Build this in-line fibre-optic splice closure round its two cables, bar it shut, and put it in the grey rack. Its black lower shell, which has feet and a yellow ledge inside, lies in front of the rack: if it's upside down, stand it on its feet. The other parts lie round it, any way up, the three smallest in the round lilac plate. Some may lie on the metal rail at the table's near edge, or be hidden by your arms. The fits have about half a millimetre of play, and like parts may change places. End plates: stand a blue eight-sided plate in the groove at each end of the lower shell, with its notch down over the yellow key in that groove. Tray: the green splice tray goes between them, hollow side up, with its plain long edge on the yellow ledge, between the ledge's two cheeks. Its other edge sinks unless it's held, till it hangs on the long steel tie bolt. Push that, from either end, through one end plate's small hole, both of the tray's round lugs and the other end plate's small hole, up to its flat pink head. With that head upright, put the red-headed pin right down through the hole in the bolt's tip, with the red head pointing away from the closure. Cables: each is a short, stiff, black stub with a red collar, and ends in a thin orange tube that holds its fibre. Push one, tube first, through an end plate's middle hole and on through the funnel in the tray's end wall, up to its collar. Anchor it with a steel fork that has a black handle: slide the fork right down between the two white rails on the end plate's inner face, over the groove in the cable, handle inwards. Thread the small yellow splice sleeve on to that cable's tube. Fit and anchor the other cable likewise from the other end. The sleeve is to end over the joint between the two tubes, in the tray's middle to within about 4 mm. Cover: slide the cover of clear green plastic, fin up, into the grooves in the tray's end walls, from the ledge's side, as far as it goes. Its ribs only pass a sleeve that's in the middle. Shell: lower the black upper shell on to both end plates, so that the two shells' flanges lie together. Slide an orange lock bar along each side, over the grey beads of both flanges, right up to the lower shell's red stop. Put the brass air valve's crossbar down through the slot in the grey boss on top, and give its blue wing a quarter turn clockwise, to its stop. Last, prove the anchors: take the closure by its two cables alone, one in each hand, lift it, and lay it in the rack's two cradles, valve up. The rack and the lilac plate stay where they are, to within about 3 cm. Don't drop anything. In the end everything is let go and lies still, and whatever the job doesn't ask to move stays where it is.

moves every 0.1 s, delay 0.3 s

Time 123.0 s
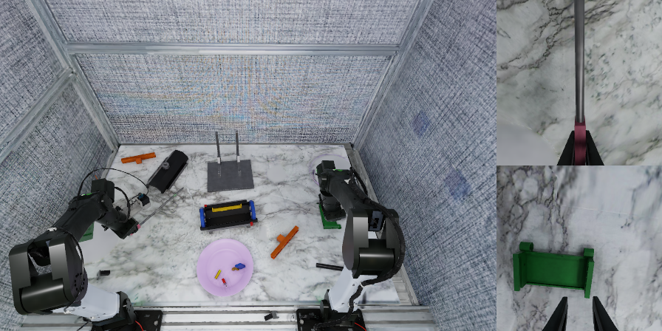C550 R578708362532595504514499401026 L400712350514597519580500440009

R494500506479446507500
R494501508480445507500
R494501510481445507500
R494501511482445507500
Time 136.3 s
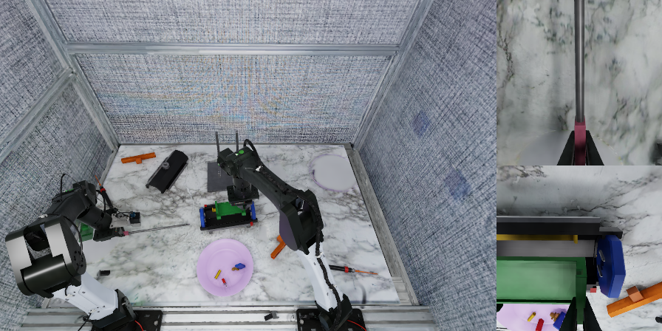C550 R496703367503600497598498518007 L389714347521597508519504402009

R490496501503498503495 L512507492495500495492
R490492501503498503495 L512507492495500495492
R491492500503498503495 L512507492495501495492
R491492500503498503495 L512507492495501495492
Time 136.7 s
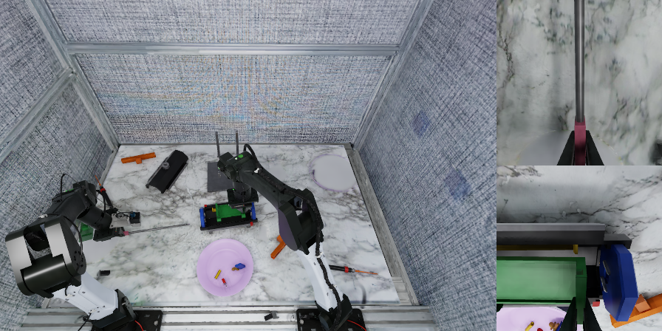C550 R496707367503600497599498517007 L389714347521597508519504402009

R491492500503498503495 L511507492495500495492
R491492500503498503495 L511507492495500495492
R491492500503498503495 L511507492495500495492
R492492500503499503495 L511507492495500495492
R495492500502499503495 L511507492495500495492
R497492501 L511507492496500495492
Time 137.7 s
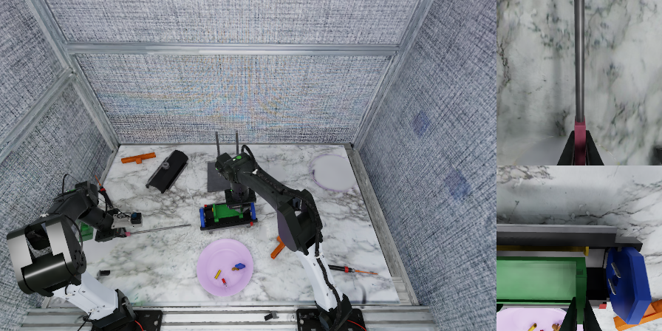C550 R494707367501600499598499518007 L390715347523597507519502402009

R500492501 L503501497
R500492501 L503501496
R500492501 L503501497
R500492501 L503501497
R500493501 L503501496
R500493501 L503501496
R500495501 L503501497
R501498501 L503501496
L503501497
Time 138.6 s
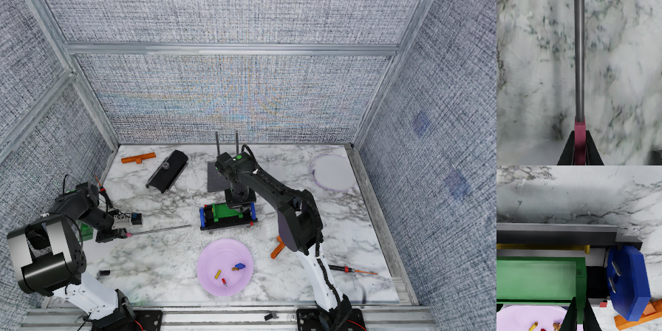C550 R493706367500600499598500518007 L391716346524597506519501402009

L503501496
L503501497
L503501497
L503501496
L503501496
L503501497
L503501497
L503501496
L503501497
L503501496
L503501496
L503501497
L503501497
L503501496
L503501496
L503501496
L503501497
L503501496
L503501497
L503501497
L502501497
L502501497
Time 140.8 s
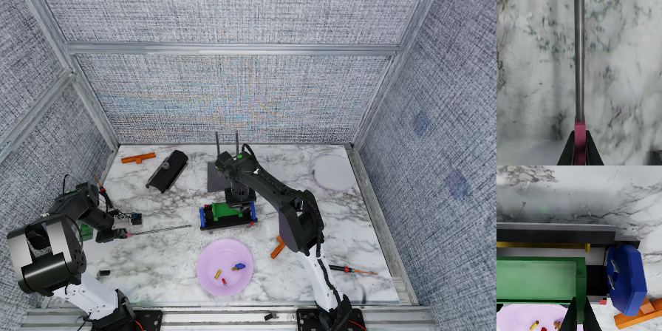C550 R493705367499600500598501519007 L391716346525597505519500402009

L502501497
L502501497
L502501497
L502501498
L501501499
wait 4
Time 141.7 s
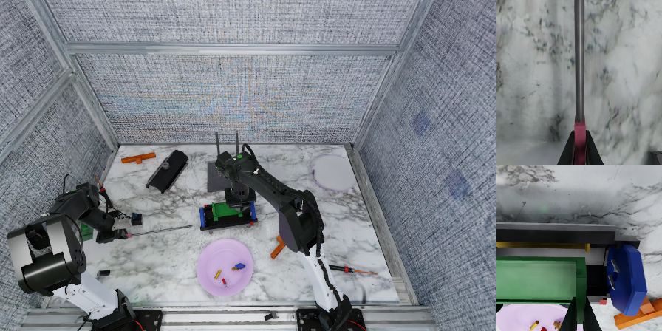C550 R493705367499600500598501519007 L392716345525597504519500402009

R500503500
R500507500
R500509500
R500510501501501499495
R499507502
R499506502
R500503503
R500501502
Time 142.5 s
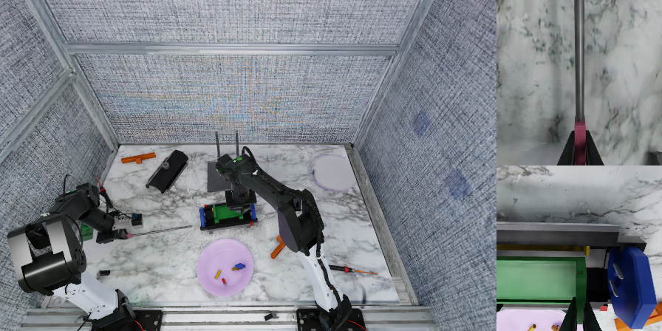C550 R494709367500600499598500519007 L392716345526597504519499402009

R500499503
R500499502
hold
R501499501
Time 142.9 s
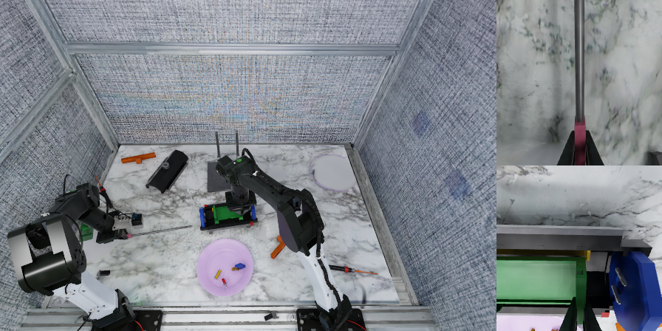C550 R494710367500600499598500519007 L392716345526597504519499402009

R501498501
R501498501
R500498501
R500498501
R501498502
R501498502
R500498501
hold
R499499500
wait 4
R500501500
R500503500
R500504500
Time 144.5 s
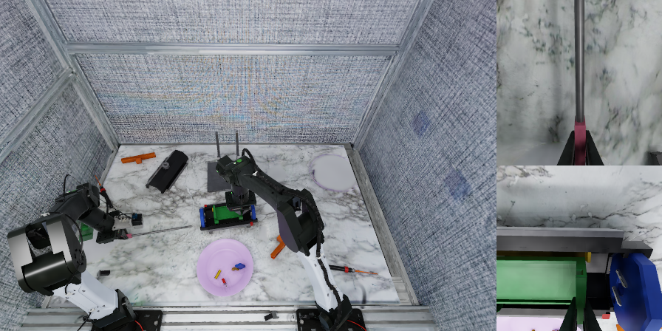C550 R494710367500600499598500518007 L392716345526597504519499402009

R499505501
R499505501
R499506501
R499505500
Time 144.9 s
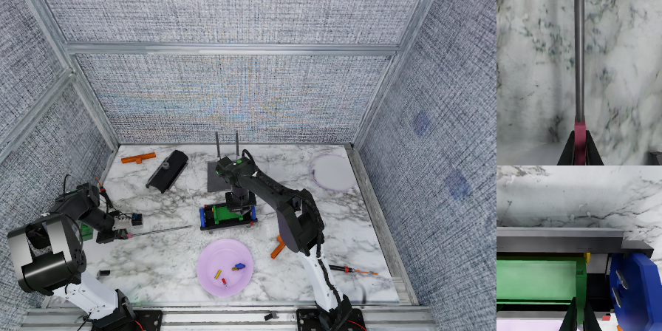C550 R494711367501600500598500518007 L392716345526597504519499402009

R500503500
hold
hold
hold
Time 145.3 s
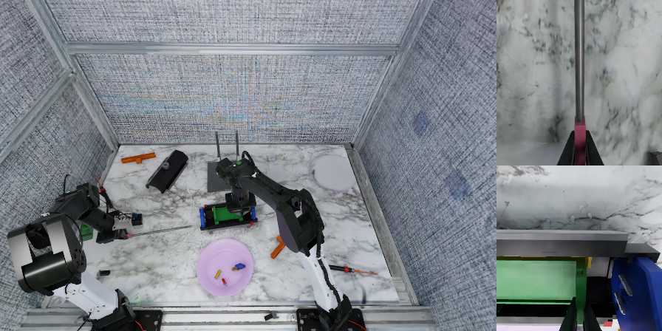C550 R494713367500600500598500518007 L392716345526597504519499402009

L504500501
L508500502
L511500502
L512500502
L511500502501499500492
L511500502
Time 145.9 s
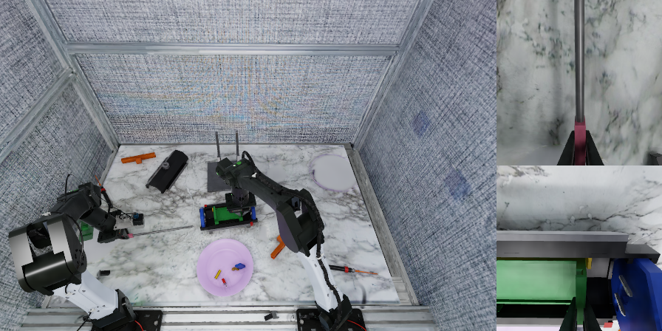C550 R494713367500600500598500518007 L394716345526597503518499402009

L509500502
L507499502
L504499502503499501492
L501499501503499501492
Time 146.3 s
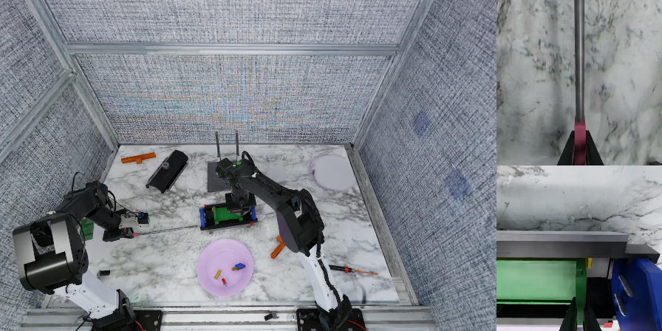C550 R494713367500600500598499518007 L397716346526596502517497401009

L500499501503499501492
L500498501503499501492
L499498501503499501492
L499498501503499501492
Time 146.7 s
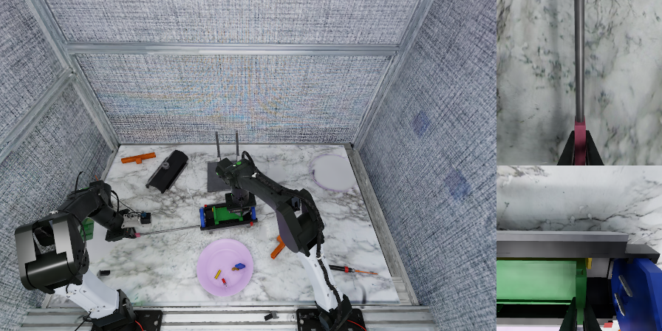C550 R494713367501600501598499518007 L399717346526596501517497402009

L499498501503499501492
L500498501503500501492
L499498501503500501492
L499498501503500501492
L500498501503500501492
L499498501503499501492
L499498501503500501492
L500498501503499502492
L500497501503499502492
L500497501503499502492
L499497501503500502492
L499497501503500502492
L498497501503500502492
L498497501503500502492
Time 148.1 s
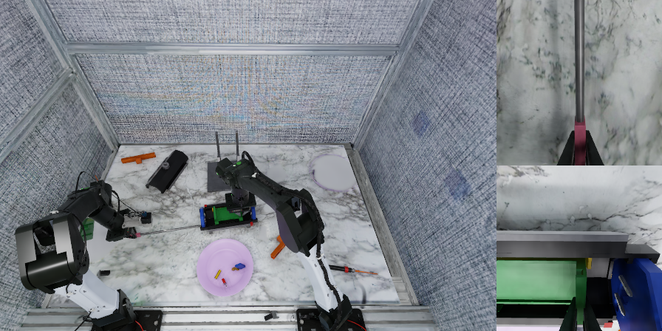C550 R494713367501600501598499518007 L399717346526596501518497402009

L498497501503500502492
L498497501503499502492
L498497501503500502492
L498498501503500502492
L498499501503500502492
L498499501
L498499500
L498498501
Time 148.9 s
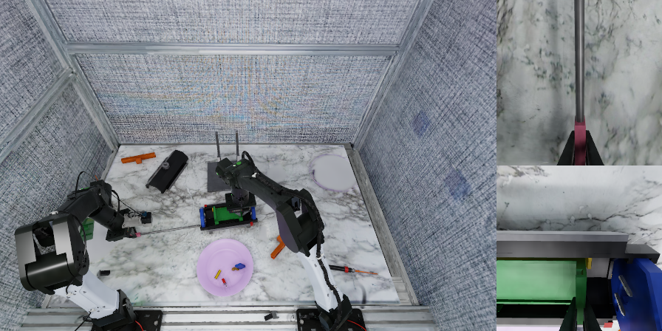C550 R494713367501600501598499518007 L399716346526596502518497402009

L498498501
L498498501
L498498501
L503498502
L508499502
L512500502
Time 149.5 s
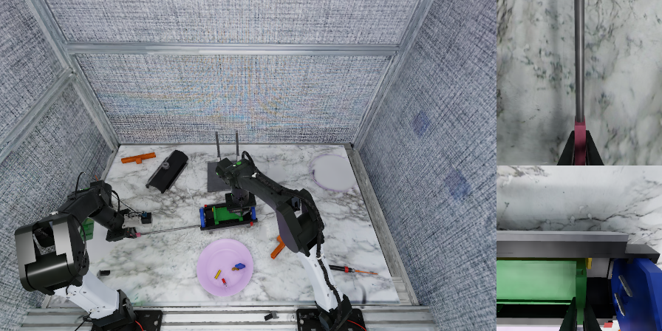C550 R494713367501600501598499518007 L399716346526597502518498402009

L513501503
L512501502
L513500502
L513500502
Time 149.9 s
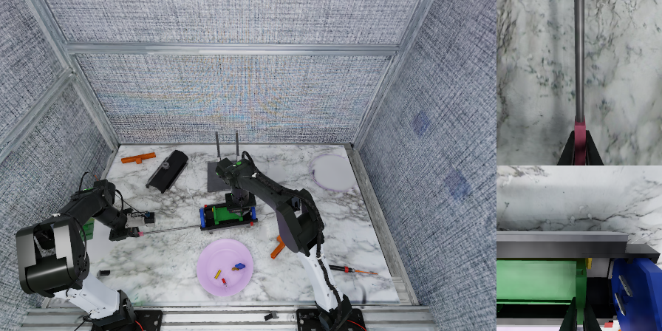C550 R494713367501600501598499518007 L402716347525597504517500401009

L513501502
L513501502
L513501502500498500492
L513500502
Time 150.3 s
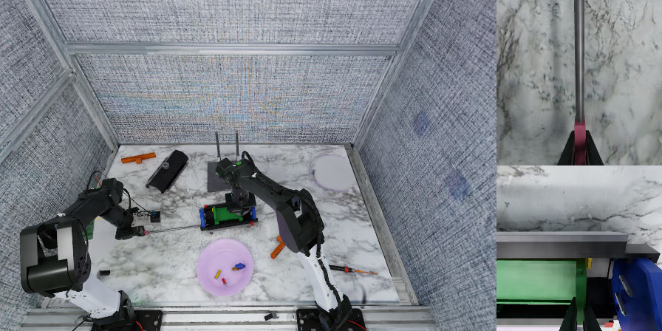C550 R494713367501600501598499518007 L407716348525597504516500401009

L513500503
L513500503
L512500503
L510500503
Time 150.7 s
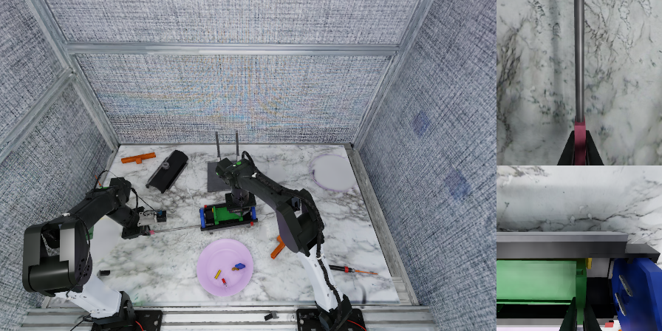C550 R494713367501600501598499518007 L411716349525597504517500401009

L509501503
L505500502
L502501502
hold
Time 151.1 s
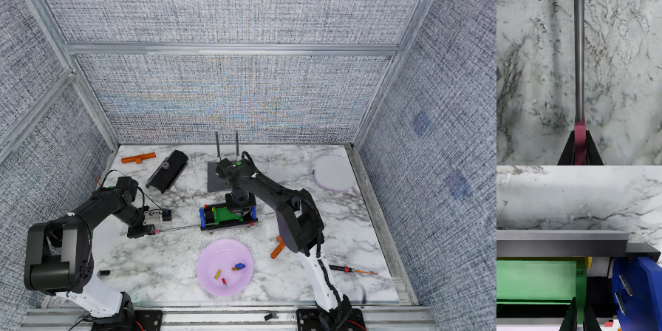C550 R494713367501600500598499518007 L416716349525597504517499401009

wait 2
L506501502
L512500503
L517500504
L518500504
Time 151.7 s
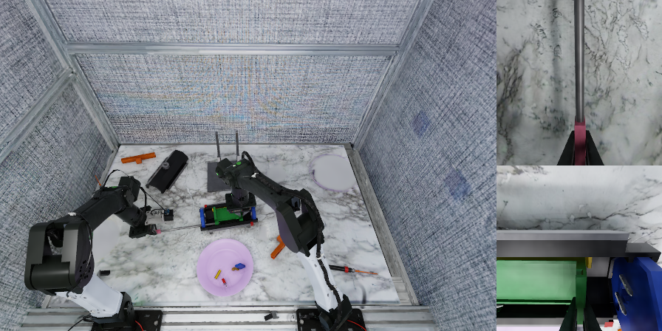C550 R494713367501600500598499518007 L417716349525597503518499402009

L518500504
L518500504
L519500504
L519500504500499500492
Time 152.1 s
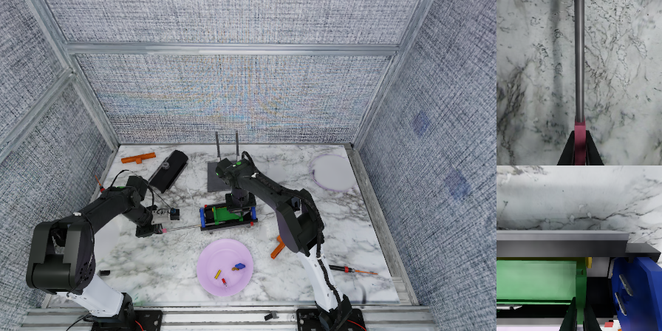C550 R494713367501600500598499518007 L423716350525597504518500402009

L519500505
L520500505
L521500506
L521501507
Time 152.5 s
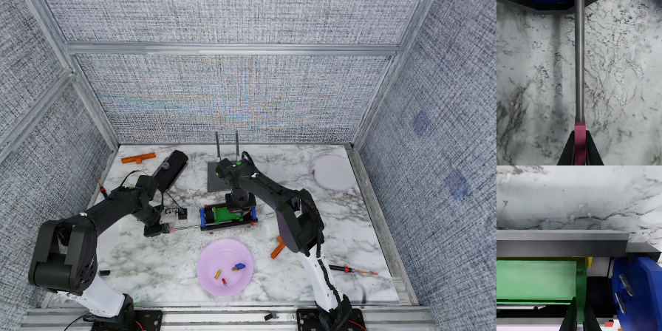C550 R494713367501600500598499518007 L428716351525597505518500402009

L521501507
L520501507
L516501506
L515501506499500499492
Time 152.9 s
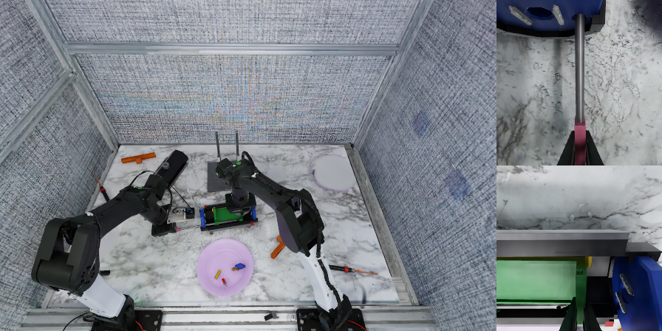C550 R494713367501600500598499518007 L435716352525597506519501402009

L514501506
R497500499 L512501506
R496500499 L511501506
R496500499 L511501506
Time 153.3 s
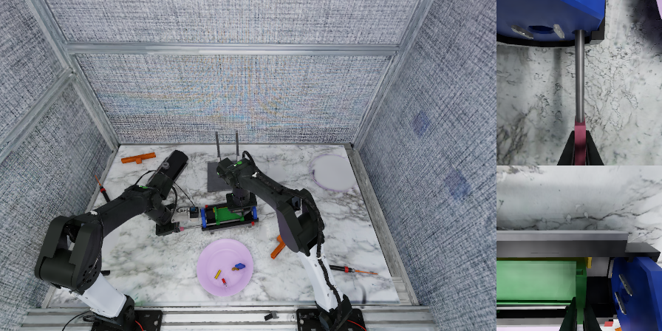C550 R495713367502600500598498519007 L437716352524597505520500402009

R496500499 L511501506
R496500499 L511501505
R496500499 L510501505
R496500499 L509500505
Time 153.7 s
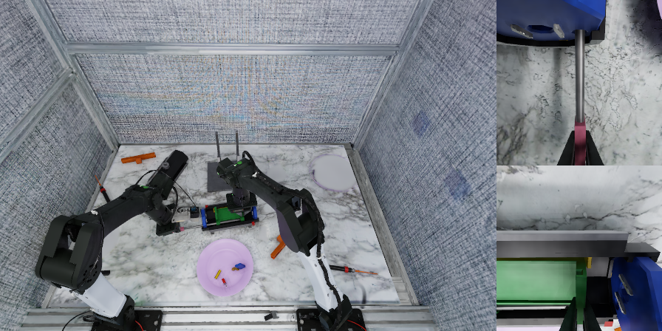C550 R495713367502600500598498519007 L438716352524597505520500402009

R496500499 L509500505
R496500499 L509500505
R497500500 L509500505
R497500500 L509500505
R497500500 L509500504
R496500500 L508500504
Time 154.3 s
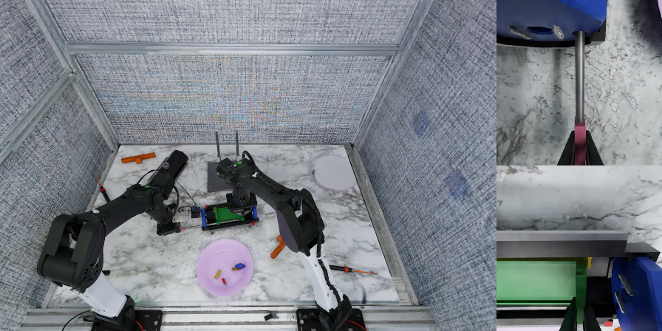C550 R495713367502600500598498519007 L438716352523597504520499402009

R496501500 L508500504
R496501500 L508500504
R496501500 L508499504
R496501500 L508499504
R496501500 L508500504
R496501500 L508499504
R496500500 L508500504
R496501500 L508500504
R496501500 L505500503
R496501500 L502500502500500499492
R496500500 L500500500
R496501500 L497500500500500500492
R496500500 L495500499
R496500500 L493500499500500501492
R496501500 L493500499
R497501501 L494500499
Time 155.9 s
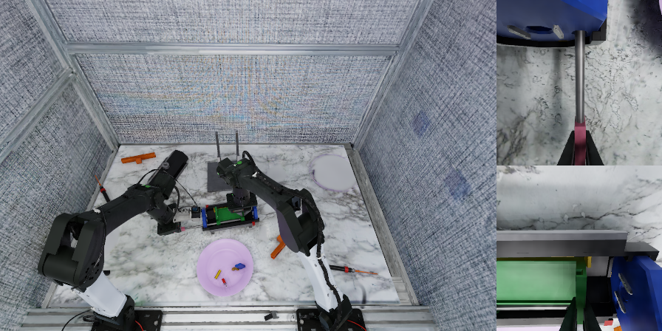C550 R495713367503600500598497518007 L438716352523597504519499402009

R497501501 L495499499
R497501501 L495500499
R497501501 L495500499
R497501501 L495500499
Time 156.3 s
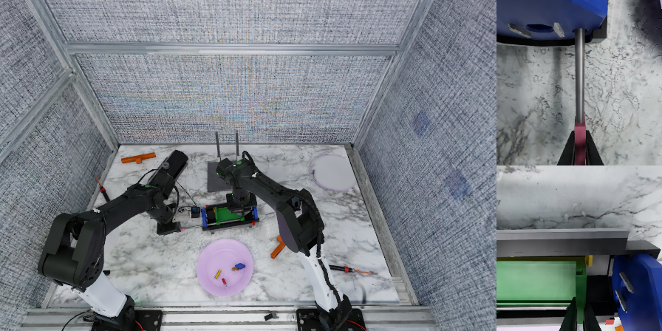C550 R495713367503600500598497517007 L438716352523597504519500402009

R497501501 L495500499
R497501501 L495500499
R497501501 L495500499
R498501501 L495499499
R498500501 L496499499
L497500498
L498500498
L498500499
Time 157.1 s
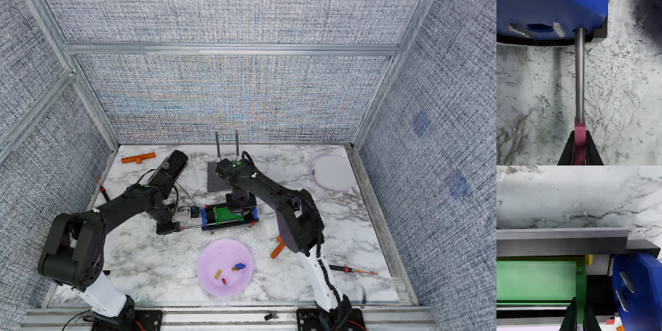C550 R495713367503600500599497517007 L437716353523597504518500402009

L498500499
L498500498
L498500499
L498500498
L498500499
L498500498
L498500499
L498500499
L498500499
L498500498
L498500498
L498500499
L498500499
L498500499
L498500499
L498500499
L498500499
hold
R502501500
R503501500
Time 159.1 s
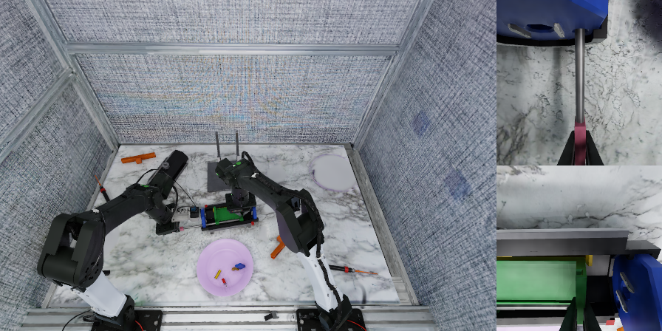C550 R494713367501600501598499518007 L437716352523597504519500402009

R503500500
R503501500
R502501502500499500495
R501501503500497501495
R501501503
R501501502
R502501501
R502501501
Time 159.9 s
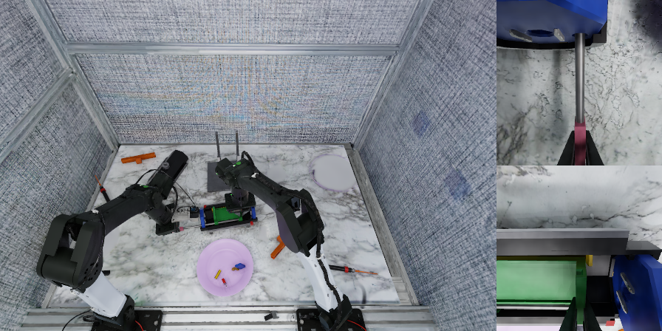C550 R493713367500600501598500519007 L437716352523597504520500402009

R502501501
R502501501
R502501501
R502501501
R502501501
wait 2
L498500499
L496500499500500500492
L495500498
L493500497499500501492
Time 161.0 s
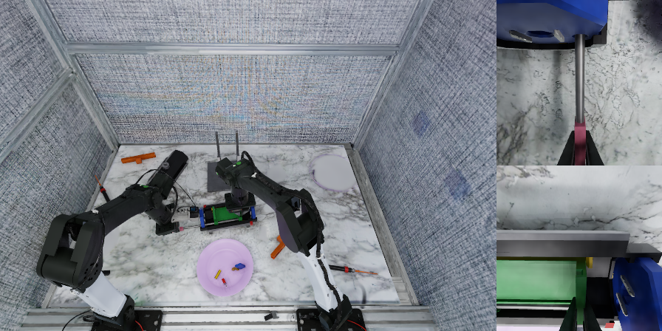C550 R493713367499600501598500520007 L437716352522597504520500402009

L494500498
R502500499 L495500498
R503500499 L495500498
R503500499 L495500498
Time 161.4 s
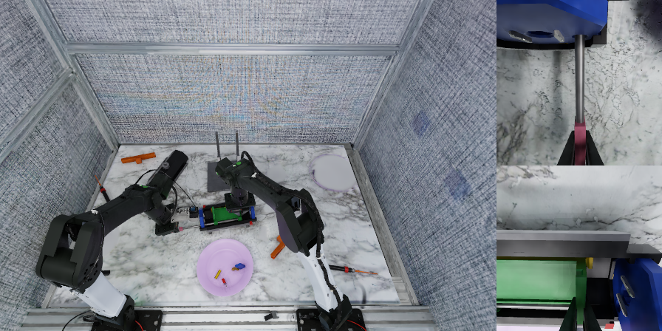C550 R492713367498600501598501520007 L436716352522597504521500402009

R503500499 L495500498
R503500498 L495500498
R503500499 L495500498
R503500499 L496500498
R504500498 L496500498
R504500498 L497500498
R505500498 L497500498
R505500498 L498500498
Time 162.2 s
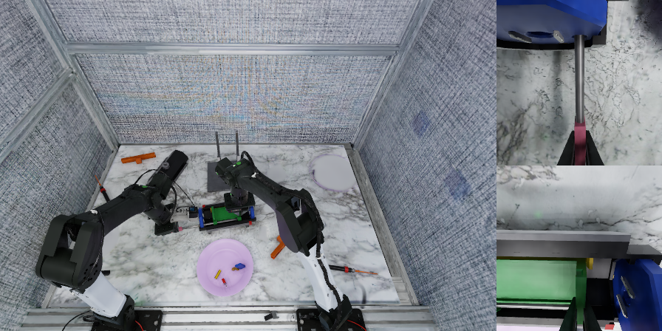C550 R492713368498600501598502521007 L436716352522597504520500402009

R505500498 L498500498
R505500498 L498500498
R505500498 L498500498
R505500498 L498500498
R505500498 L498500498
R506500498499501497495 L498500498
R506500498499501497495 L499500498
R505500499
R505499500
R505499500
R505499500 L497500499
R505499500 L496500499500500500492
R505499500 L495500498
R506499501 L494500498500499500492
R507499501 L495501498
R507499501500500497495 L496502498
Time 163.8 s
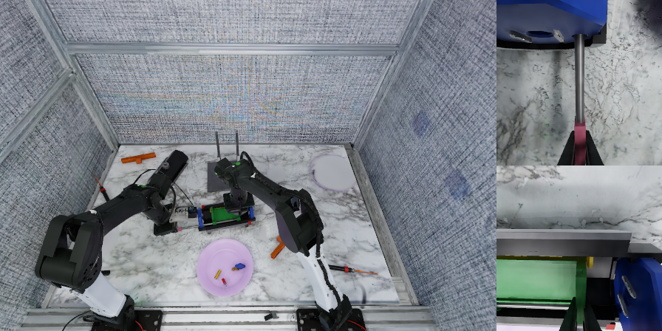C550 R491713367497600501598503521007 L435716352522597504520499402009

R508499501500500497495 L497502499
R508499502500500497495 L497502499
R508499501500500497495 L497502499
R508499501500500497495 L497502499
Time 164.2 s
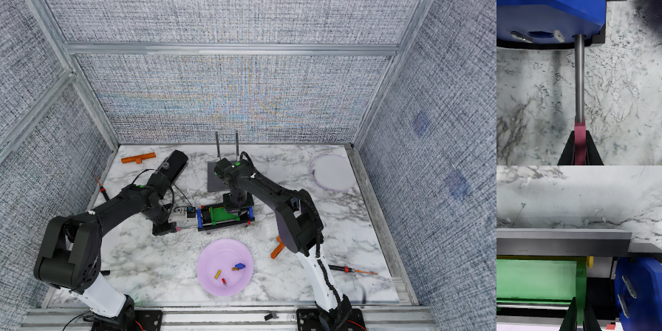C550 R491713367496600500598504520007 L434716352523597504520499402009

R508499502500500497495 L497502499
R508499502500500496495 L497502499
R508499501500500496495 L497502499
R508499502500500497495 L498502499
R509499502500500497495 L498502499
R509499502500500496495 L498502500
R509499502500500496495 L498502500
R509499502500500497495 L498502500
R509499502500501497495 L498502500
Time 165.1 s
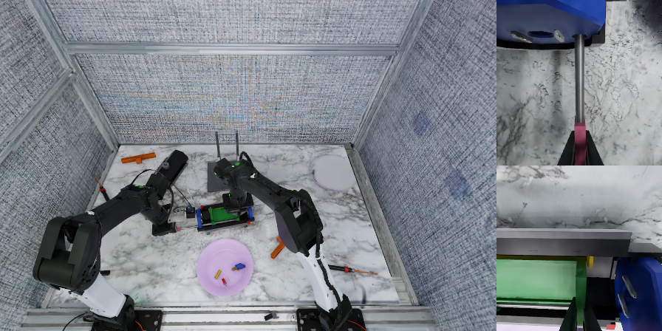C550 R490713367496600500598504521007 L434716351523597504521499402009

R509499502500500496495 L499502500
R509499502500500496495 L499501500
R509499502500500496495
R509499502500500497495
R508499502500500497495
R507499502500500497495
R506499502500500497495
R506499502
R505499502
R504499502499500498495
R503499502
R501499501500499498495
hold
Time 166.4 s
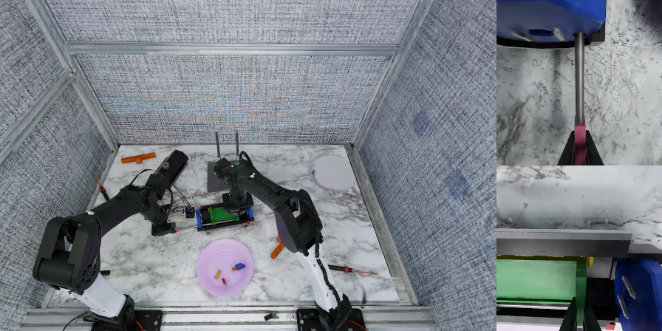C550 R490713367496600500598504521007 L434716351523597504521499402009

hold
hold
hold
hold
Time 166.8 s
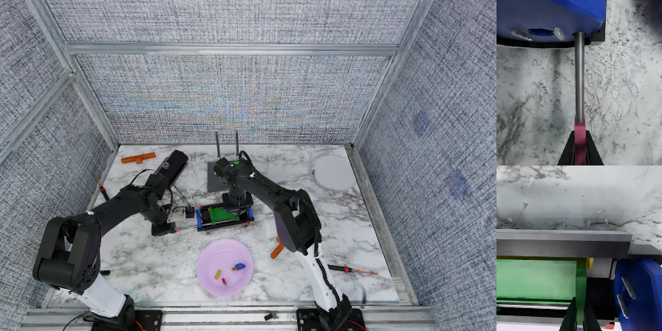C550 R490713367497600499598503522007 L434716351523597504521499402009

hold
hold
L503501502
L507501502
L509501503501499500492
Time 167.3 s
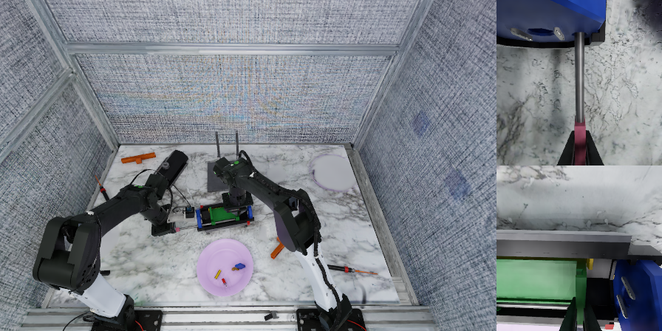C550 R490713367497600499597503522007 L434716351523597504522499402009

L511501504
L511501505
L512501506
L511500506
L510500506
